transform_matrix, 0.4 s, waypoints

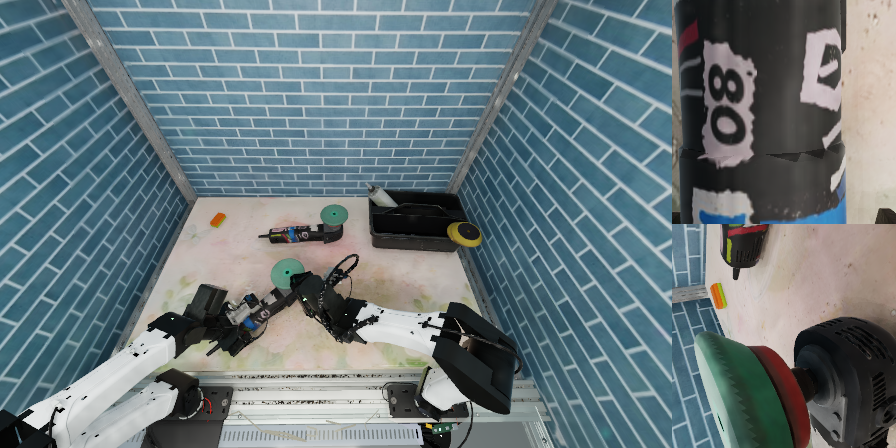R 268 41 126, 64 56 -52, -39 -34 -85, 63. L 178 204 34, 27 -33 -90, -74 -67 2, 87. Camera -55 -56 798, 64 -2 -77, -1 -100 1
right matrix: 0.660 -0.395 0.640 0.268 -0.752 -0.345 0.562 0.041 -0.001 -0.852 -0.524 0.126; gripper: 0.063
left matrix: 0.612 -0.742 0.275 0.178 -0.665 -0.671 -0.329 0.204 0.428 0.019 -0.903 0.034; gripper: 0.087

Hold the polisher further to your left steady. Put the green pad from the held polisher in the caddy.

right matrix: 0.661 -0.372 0.652 0.272 -0.750 -0.339 0.568 0.047 0.010 -0.864 -0.503 0.137; gripper: 0.062
left matrix: 0.613 -0.730 0.303 0.184 -0.658 -0.683 -0.317 0.205 0.438 -0.005 -0.899 0.036; gripper: 0.086
